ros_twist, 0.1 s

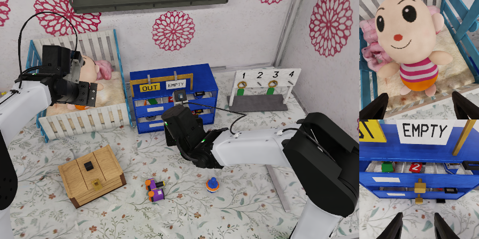R 402 -93 126, 88 -1 -48, 1 -100 3, 45. L 544 197 155, 68 -5 -73, -22 -97 -14, 91. Camera -119 2 745, 65 -12 -76, -18 -98 0

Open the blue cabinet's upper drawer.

right_twist: {linear: {x: 0.012, y: -0.001, z: -0.027}, angular: {x: 0.00, y: 0.04, z: 0.00}}
right_gripper: {position: 0.046}
left_twist: {linear: {x: 0.000, y: 0.000, z: 0.000}, angular: {x: 0.00, y: 0.00, z: 0.00}}
left_gripper: {position: 0.091}
